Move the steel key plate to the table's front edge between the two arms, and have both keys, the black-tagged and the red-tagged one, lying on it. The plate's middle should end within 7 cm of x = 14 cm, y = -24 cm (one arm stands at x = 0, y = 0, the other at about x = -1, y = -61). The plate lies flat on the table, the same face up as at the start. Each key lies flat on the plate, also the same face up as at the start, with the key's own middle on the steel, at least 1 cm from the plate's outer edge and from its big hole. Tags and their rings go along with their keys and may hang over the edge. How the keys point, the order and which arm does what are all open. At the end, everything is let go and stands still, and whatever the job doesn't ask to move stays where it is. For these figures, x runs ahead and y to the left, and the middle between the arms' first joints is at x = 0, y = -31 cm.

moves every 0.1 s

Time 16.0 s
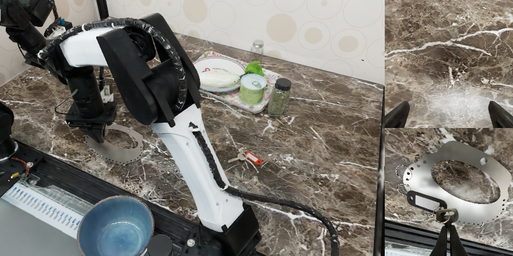C545 R445637373501600499600499493006 L407629433517591537591500458094

R494491498 L508479518509502496500
R494491498 L507479518509502496500
R494491498 L508479518509502496500
R494492498 L507479517509502496500
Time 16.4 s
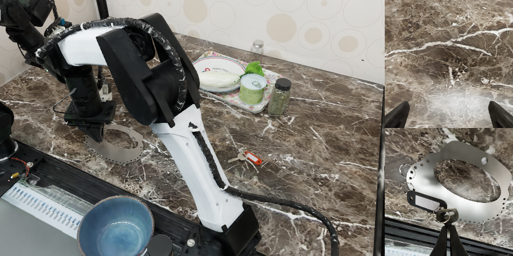C545 R444636373501600500600499494006 L407629433517591537591500458094

R496495499 L508479517509502496500
R499498499 L508479517509502496500
L508479517509502496500
L508479517509502496500
